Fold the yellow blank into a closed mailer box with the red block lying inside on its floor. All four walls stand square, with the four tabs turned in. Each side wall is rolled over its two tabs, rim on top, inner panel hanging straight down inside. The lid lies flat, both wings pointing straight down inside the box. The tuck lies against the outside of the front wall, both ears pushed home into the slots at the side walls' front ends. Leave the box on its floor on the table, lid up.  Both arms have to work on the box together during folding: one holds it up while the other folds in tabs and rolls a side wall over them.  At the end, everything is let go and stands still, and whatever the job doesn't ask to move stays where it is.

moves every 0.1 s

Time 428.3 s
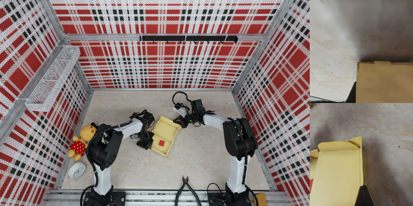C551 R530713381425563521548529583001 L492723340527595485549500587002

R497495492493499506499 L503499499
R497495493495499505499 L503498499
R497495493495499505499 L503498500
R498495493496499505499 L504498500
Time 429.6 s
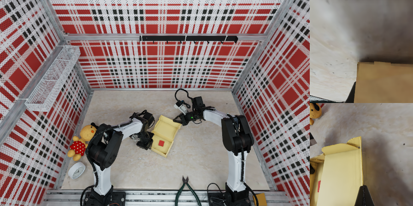C551 R530713382419558510544548576001 L492723340527595484548501588002

R497494486488496509499 L504498501500501497499
R496492485492496508499 L504498501500501497499
R496493486493496507499 L504498502500501497499
R496494486494496506499 L504498502500501497499
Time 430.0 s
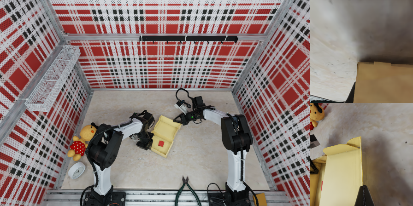C551 R530713382418557508543552574001 L492723339526595483548502588002

R496494486494496506499 L505498502500501497499
R496495488495496506499 L505498503501501497499
R496495489496496505499 L505498504501501497499
R496496491498497504499 L505497505502500497499
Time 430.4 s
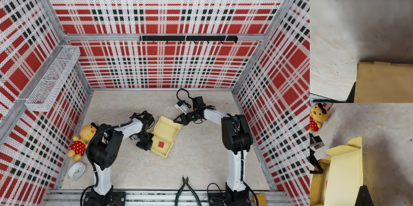C551 R530712380416554505541556572001 L491723338526595481549504587002

R496497493499497503499 L504497505502500497499
R496498494500497502499 L505497506502500497499
R496499494500497502499 L505497506502500497499
R496499494500497502500 L505497506502500497499
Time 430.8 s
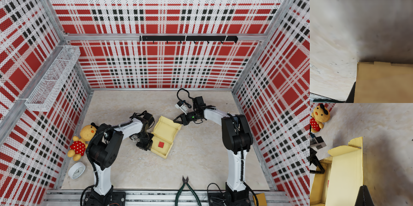C551 R530712380416554504540557572001 L491723338526595481549504587002

R496499495 L505497506502500497499
R496500495 L504497506502500497499
R500498498500498501500 L505497507503500497499
R503497500499499501500 L505497507503500497499
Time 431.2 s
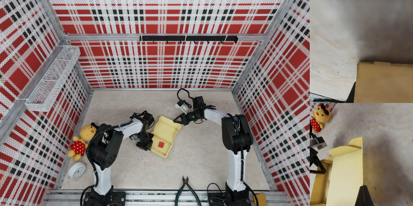C551 R530711380415553504539558572001 L492723338526595481549504587002

R506496503 L504497507503500497499
R508497505499500500500 L504497506502500498499
R507500504 L503498504
R506504504494499503500 L501498502
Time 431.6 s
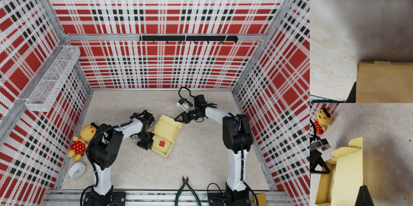C551 R532709381415552503539561569001 L493723339528594483550500587002

R505507504488499506500 L500498501
R505509505483499509500 L499498501
R505509503480499510500
R504508501479499511500 L499500498
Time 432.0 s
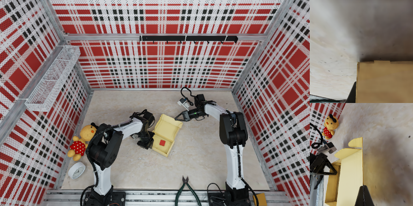C551 R533711384410543494532576557001 L493723340529594484549499587002

R503507499478498512500 L498500497
R503505496485498508500 L498501497
R502503495492499504500 L498501497
R502500494 L498501497
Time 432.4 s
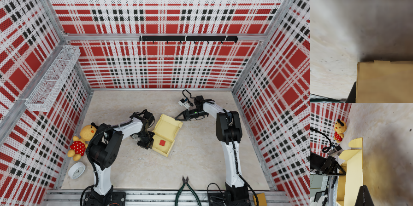C551 R533713385406533488525587543001 L493723340529594484549500587002

R502501495 L498501498
R502501496 L498501499
R502501496 L498501499
R502502496 L498501499
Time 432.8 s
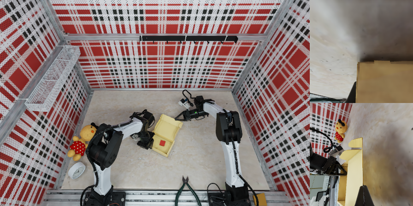C551 R533712384406532488525587542001 L493723340529594483549500587002

R502502497 L498501499
R502501498 L498501500
R501501499503499499500 L498501502
R501500499503499499500 L498501502
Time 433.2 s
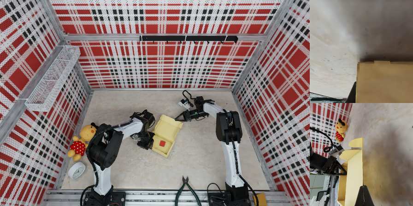C551 R533713384406532487524587542001 L493723339529594482549501587002

L498501502
L499501502
L499501502
L499501502
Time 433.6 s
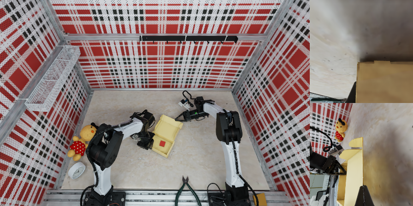C551 R533713383406532487524587543001 L493723339529594482549501587002

L499501502
L499501502
L499501502
L499501502
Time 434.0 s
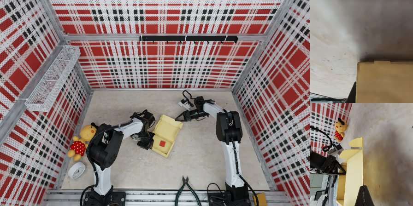C551 R533713383406533487524586544001 L493723339529594483549501587002

L499501501
hold
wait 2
R500500500499500500514
R500500500499500500514
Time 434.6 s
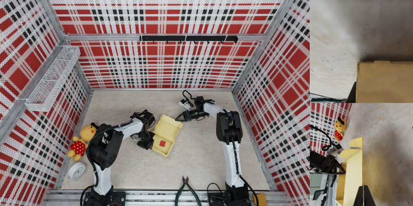C551 R533713383407533487524586545009 L494723340529594484550499586002

R500500500499500500510
R501500503 L497501496
R503500505 L495501494497498502499
R503500505 L495501493496498502499
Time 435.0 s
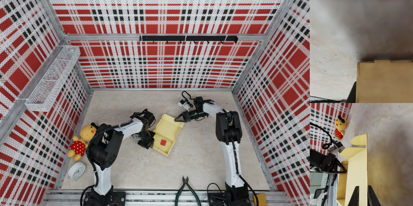C551 R533713382407533486524586545014 L494723341530594485551497586002

R502500504 L496501493497498502499
R501500504 L496501493497498502499
R513492505 L496501494497498502499
R525485507 L496500495497499502499
R528471506 L497500496
